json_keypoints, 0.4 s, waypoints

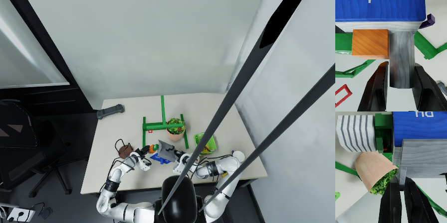R 308 -23 183, 71 42 -57, 8 75 66, 5. L 325 145 214, 74 -50 -46, -5 64 -76, 24. Camera -59 41 1023, 62 -3 -78, -6 -100 -1
{"right": {"points": [222.8, -73.4, 250.8, 306.5, -31.8, 174.4, 308.5, -13.2, 190.9]}, "left": {"points": [236.4, 204.4, 268.8, 323.8, 159.0, 196.7, 325.8, 130.8, 230.3]}}

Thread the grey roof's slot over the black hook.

{"right": {"points": [222.7, -72.8, 248.1, 305.6, -30.1, 171.8, 307.4, -15.1, 184.9]}, "left": {"points": [236.3, 204.2, 268.5, 324.2, 151.2, 205.7, 325.1, 138.3, 221.0]}}
